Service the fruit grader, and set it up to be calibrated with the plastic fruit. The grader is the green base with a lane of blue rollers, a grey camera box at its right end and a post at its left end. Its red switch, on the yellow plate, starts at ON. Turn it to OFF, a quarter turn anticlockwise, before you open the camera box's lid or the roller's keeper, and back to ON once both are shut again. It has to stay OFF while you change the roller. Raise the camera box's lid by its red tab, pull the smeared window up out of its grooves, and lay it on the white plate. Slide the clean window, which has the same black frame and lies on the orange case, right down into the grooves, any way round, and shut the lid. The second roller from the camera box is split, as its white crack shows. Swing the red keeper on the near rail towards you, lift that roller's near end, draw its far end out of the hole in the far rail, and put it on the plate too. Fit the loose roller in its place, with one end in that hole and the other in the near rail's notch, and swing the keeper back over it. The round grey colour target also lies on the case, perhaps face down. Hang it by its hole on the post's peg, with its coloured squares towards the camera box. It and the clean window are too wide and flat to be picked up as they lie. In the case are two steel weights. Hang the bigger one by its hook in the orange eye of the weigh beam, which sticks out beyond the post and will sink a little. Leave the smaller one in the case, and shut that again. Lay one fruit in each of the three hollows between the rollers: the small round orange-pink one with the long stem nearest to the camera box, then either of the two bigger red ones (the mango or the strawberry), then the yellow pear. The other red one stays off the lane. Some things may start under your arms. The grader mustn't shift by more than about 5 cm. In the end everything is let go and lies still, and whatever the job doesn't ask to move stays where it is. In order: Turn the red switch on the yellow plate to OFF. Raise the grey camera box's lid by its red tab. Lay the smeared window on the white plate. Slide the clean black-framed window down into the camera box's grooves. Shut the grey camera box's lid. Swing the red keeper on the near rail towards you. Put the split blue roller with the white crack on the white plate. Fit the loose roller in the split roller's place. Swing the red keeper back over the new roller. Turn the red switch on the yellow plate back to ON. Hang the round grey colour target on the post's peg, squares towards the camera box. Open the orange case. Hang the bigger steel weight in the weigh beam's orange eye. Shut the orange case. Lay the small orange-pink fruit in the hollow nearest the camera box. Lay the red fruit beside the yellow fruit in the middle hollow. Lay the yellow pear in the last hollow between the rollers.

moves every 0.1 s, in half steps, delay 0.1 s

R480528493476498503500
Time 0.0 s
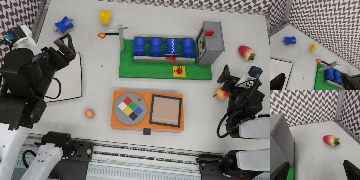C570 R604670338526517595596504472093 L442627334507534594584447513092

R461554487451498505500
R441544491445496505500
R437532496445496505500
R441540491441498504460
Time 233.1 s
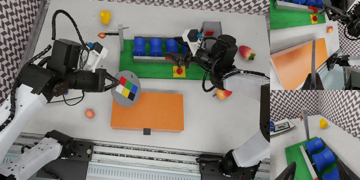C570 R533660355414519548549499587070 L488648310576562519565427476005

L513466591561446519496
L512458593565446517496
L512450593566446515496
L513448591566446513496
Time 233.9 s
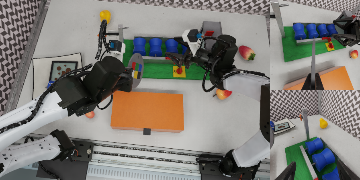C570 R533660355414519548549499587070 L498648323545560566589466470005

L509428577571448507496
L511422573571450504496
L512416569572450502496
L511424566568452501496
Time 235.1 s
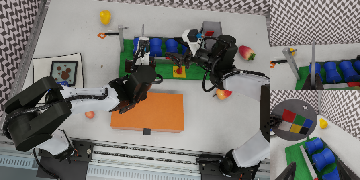C570 R533660355414519548549499587070 L505651348506516598600506493005

L471502527519492482496
L476498519517494480496
L475496513516494479496
L475498510514494481496
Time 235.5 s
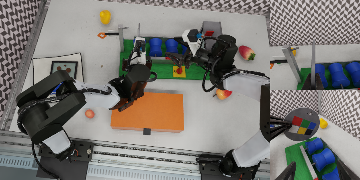C570 R533660355414519548549499587070 L503656352505514599600506494005

L474502509513494482496
L472502505512494484496
L470498503512494484496
L476488503512494484496
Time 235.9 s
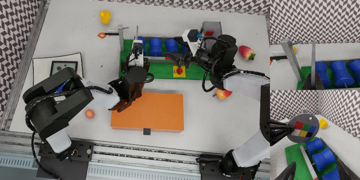C570 R533660355414519548549499587070 L501661352505514599600506495005

L480484504510496485496
L483480504510496485496
L485480502510496485496
L483480501510494485496
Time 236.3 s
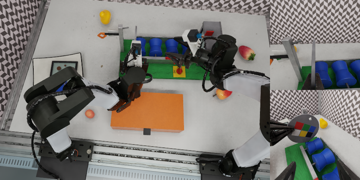C570 R533660355414519548549499587070 L500662353505513599600505495005

L483480501510494485496
L485480502509494487496
L489478504509496487496
L493480502509496489496
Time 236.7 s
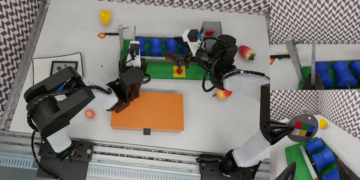C570 R533660355414519548549499587070 L499661353504512599600504495005

L494486500507498492496
L497492500504498495496
hold
hold
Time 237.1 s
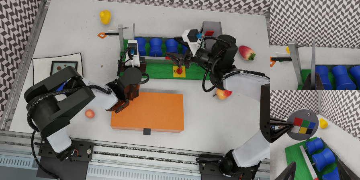C570 R533660355414519548549499587070 L499659353504508600600499496005

hold
hold
hold
hold
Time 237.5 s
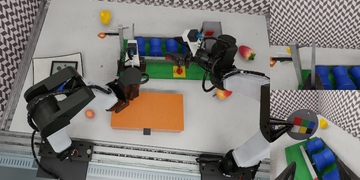C570 R533660355414519548549499587070 L498659353503508600600499497005

L497500500
L494500500500500500496
L492500501
L489500501501502498496
L489500501
L489498501
L497494500
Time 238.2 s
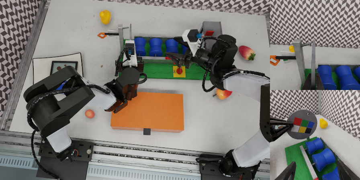C570 R533660355414519548549499587070 L496660353502508600600500498005

L503492500
L506492500
L506492500
L506492500
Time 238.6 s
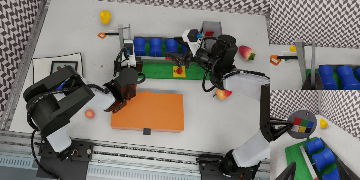C570 R533660355414519548549499587070 L495660353502508600600499498005

L506494500
L504492498
L501494498
L500494500
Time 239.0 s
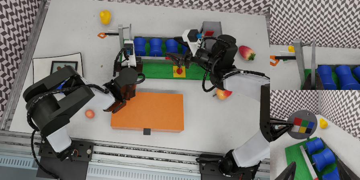C570 R533660355414519548549499587070 L496660353504508600600499496005

L500494500
L500492500
L500494500
L500494500
L500494500
L500494500
L500496500
hold
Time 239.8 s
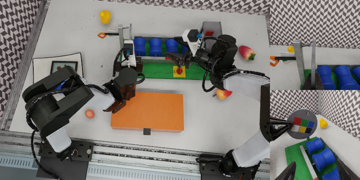C570 R533660355414519548549499587070 L496660353504507600600498496005

hold
hold
L499498502
L499494502
L499494502
L499496502
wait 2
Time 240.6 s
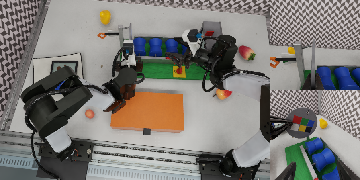C570 R533660355414519548549499587070 L496659353504507600600498496005

L496502502
L493502502
L492502501
L490504499
L491506498
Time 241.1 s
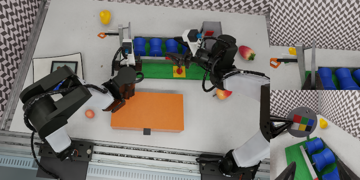C570 R533660355414519548549499587070 L495658354504506600600497497005

L486510498
L487510497
L489510498
L489508498
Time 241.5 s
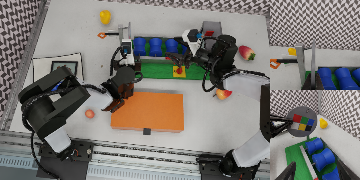C570 R533660355414519548549499587070 L495658354505506600600497495005

L489508498
L489508498
L489508498
L489508498
L490506499
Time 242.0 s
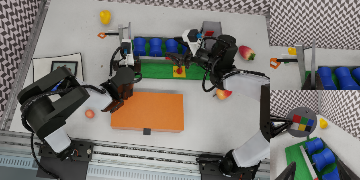C570 R533660355414519548549499587070 L494658353506507600600498494005

L492504501
hold
L507498498
L507498498
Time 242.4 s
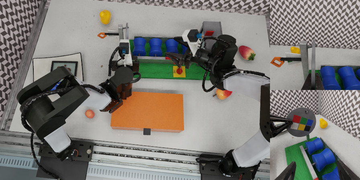C570 R533660355414519548549499587070 L492659353504508600600499497005

L506498500
L504498498
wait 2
L500500500
L496502499
L491504498
L489508498502500501496
L490508496
L494506498
L497504500
L497504500
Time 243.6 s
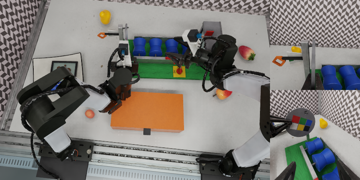C570 R533660355414519548549499587070 L492660353503507600600499497005

L497504500501502498514
L497504500501502498507
L499504502
L502512501
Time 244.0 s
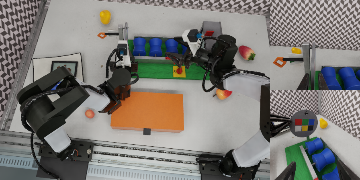C570 R533660355414519548549499587070 L491658353504505600600497497013

L502516501495502506500
L504518501495502506500
L503516500495502506500
L503514500495502506500
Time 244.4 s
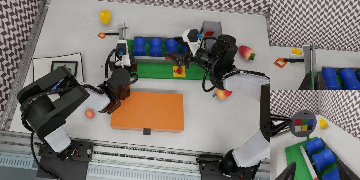C570 R533660355414519548549499587070 L491658353503505600600497497012

L503510500
L503506500
hold
hold
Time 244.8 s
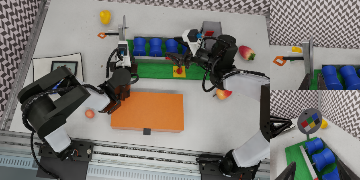C570 R533660355414519548549499587070 L491660353504507600600499496012

hold
hold
L500496500
L500496500
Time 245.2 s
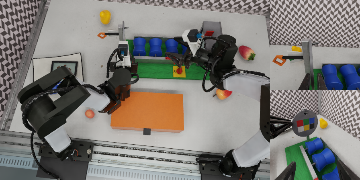C570 R533660355414519548549499587070 L491661353504508600600500496012

L500496500
L500496500
L500496500
L500496500
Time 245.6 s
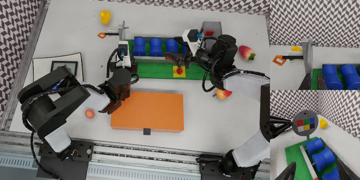C570 R533660355414519548549499587070 L491661353504508600600500496012

L500496500
L500496500
L500496500
R514506481488514495500 L500496476498498499508
R529510461475530489500 L497498452497498500508
R545498425465544485500 L500510431490502502527
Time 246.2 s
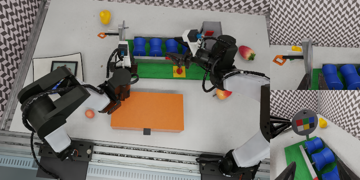C570 R534661354416521550552501586070 L491661352504508600600500496017

R552476404465550483500 L506520420482504503523
R561466397466552481500 L516520418470510498512
R571478397462554480500 L524520415460516494500
R583496400457556479500 L531520407451518492500
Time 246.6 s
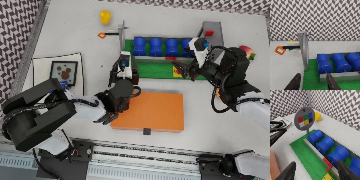C570 R540652340430532564568504573070 L494660340512515598599499488042

R591510399455554479500 L536530401444520494500
R601516403455552479500 L545536394439520497500
R607514408457550479500 L543538387436516500500
R609504418462548480500 L536542380437510506500
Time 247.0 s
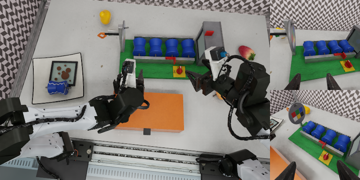C570 R552647326449545573584506554070 L503658325526534590596487477042

R610488423466544481500 L526542379438504510500
R616486428468542482500 L513544376440498514500
R616488428469540484500 L504548376443492519500
R613488431471538485500 L496554377448488523500
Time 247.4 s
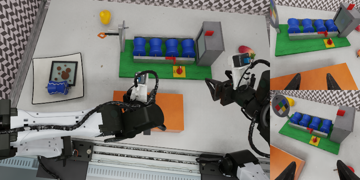C570 R568642317469557576594505534070 L513659306534557575594478474042

R607484432473534485500 L489554379452484527500
R593482443479530487500 L477552392459478528500
R578482451484524491500 L470548404467476529500
R540494463487512494500 L462550416472474532500
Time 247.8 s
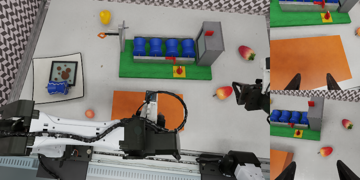C570 R587637310491565575599502511070 L518665287527575560596481480042

R512500474493502496500 L459550419478474534500
R493502483496494499500 L464546429484476534500
R494500489498494499500 L466540436488480532500
R494500492 L465524461493484526500
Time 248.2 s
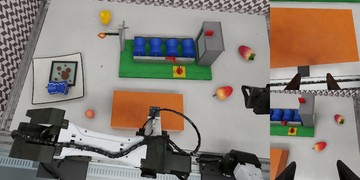C570 R592636307496568573600500505070 L518673274515584552599489490042

R492498493 L465510483498488520500
R494498495 L466500497502492515500
R497496497 L469498502504494514500
L472498502504496514500
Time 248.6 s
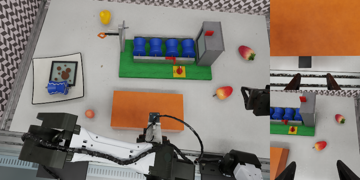C570 R591636306495568573600500507070 L517675270509587549600492495042

L473498500504498514500
L475498502504498514500
L480500501504500511500
L485502502503500508500
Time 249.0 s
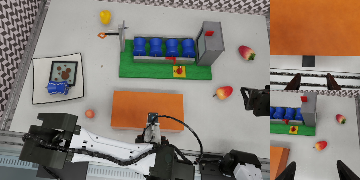C570 R591636306494568573600500508070 L515675270506587550600495497042

L490500502503500505500
L495500503
hold
hold
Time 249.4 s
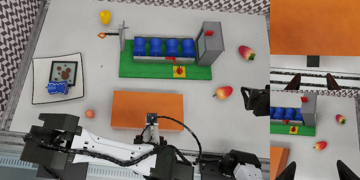C570 R591636306494568573600500508070 L514675270503586550600498497042

hold
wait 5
L505510510500502497500
L508522515
L507534519
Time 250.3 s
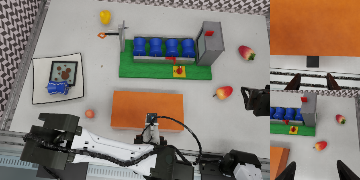C570 R591636306494568573600500508070 L514675270504586551600498497042

L502540523498502499500
L496542523
L493542523497502503500
L497530516
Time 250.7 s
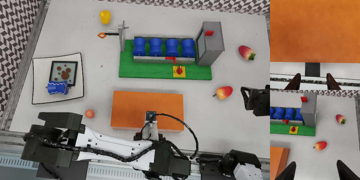C570 R591636306494568573600500508070 L513680273504586550600498497042

L501518511
L500512503
L497512503
L495512503
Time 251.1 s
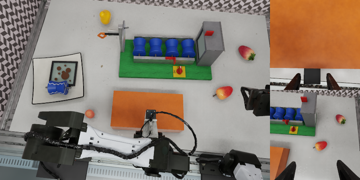C570 R591636306494568573600500508070 L514682274504586550600497496042

L495510503
L496508502499500502495
L499504502497500500495
L498504499497500500494
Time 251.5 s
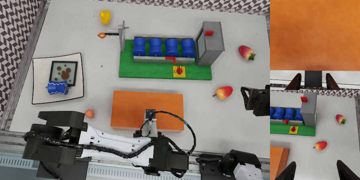C570 R591636306494568573600500508070 L513683275504586550600498496039

L498502499497500500494
L500502497498500499494
L500502497498500499494
L498500496497500500494
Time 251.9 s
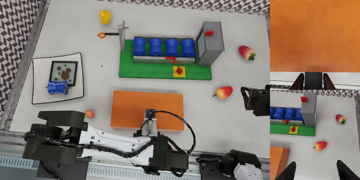C570 R591636306494568573600500508070 L513683275504586550600498496030

L501498496498500499494
L500498497499500502494
L500498497499500502495
L500498497499500502495
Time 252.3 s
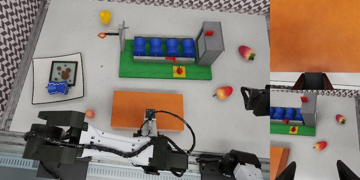C570 R591636306494568573600500508070 L513683275504586550600498496026

L495488496500500503507
L494476495503502503500
L493466496
L493456499
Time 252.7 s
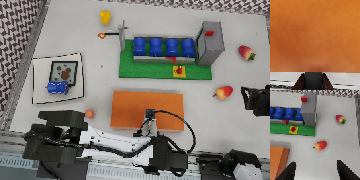C570 R591636306494568573600500508070 L513683275504586550600498496026

L492448503506500502500
L492440509509500502500
L491432513510500501500
L491426516511500499500
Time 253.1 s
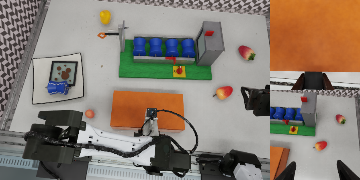C570 R591636306494568573600500508070 L513679275502586550600501496027

L493418523513500498500
L493412529514500496500
L494410534515500495500
L495410539518500495500
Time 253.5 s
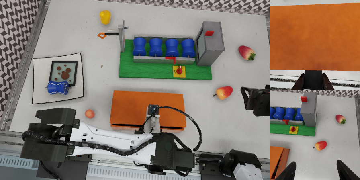C570 R591636306494568573600500508070 L513673277501586551600502495027

L497410543519500493500
L498410548522500493500
L499410555524500491500
L501408562525500490500
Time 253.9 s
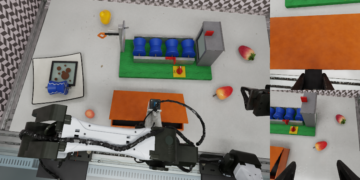C570 R591636306494568573600500508070 L513666279500586551600503494027

L502408568526498491500
L502408574528498490500
L504412581530498489500
L506416585532498488500
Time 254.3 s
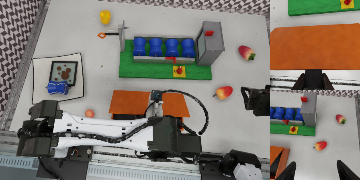C570 R591636306494568573600500508070 L513659284500586551600504492027

L506420590533496486500
L508422594535496488500
L508428597535494488500
L510432601536494489500
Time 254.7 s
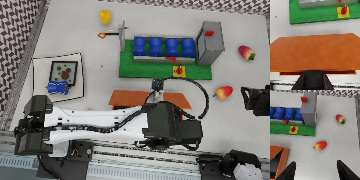C570 R591636306494568573600500508070 L514653290502585552600503491027

L508438603536494489500
L507444604538494490500
L508450606536492492500
L508456603535494493500
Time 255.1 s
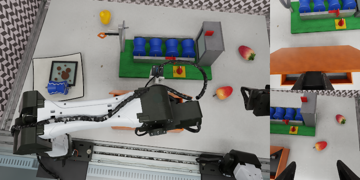C570 R591636306494568573600500508070 L514649300505583556600500492027

L509464596531494495500
L509470590528496498500
L508476582527498500500
L508480579526498501500
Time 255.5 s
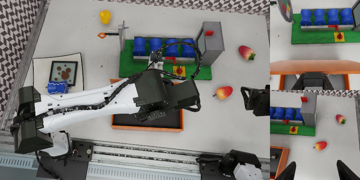C570 R591636306494568573600500508070 L514646311506579561600497494026

L505486573524498503500
L500490569524496503500
L501490554521496503500
L501490541521496503500
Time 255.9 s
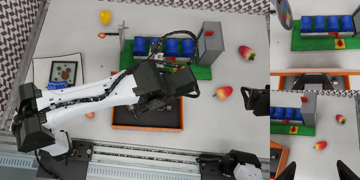C570 R591636306494568573600500508070 L515646318506577563600497494026

L501488533519496503500
L499488531519496503500
L501488530519496503500
L501488530519496503500
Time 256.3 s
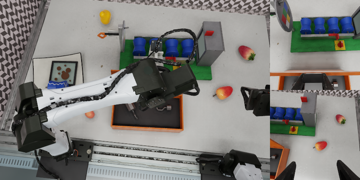C570 R591636306494568573600500508070 L515646319506577564600498494026

L500488527517496502516
L500486521514496502516
L501488511508496499510
L500494500
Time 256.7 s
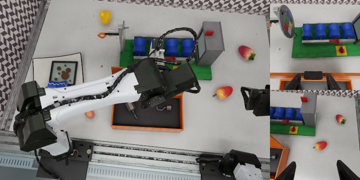C570 R591636306494568573600500508070 L515646323503572570600500495042

L501498496
L502498494
L502498494
L502498494
L502498494
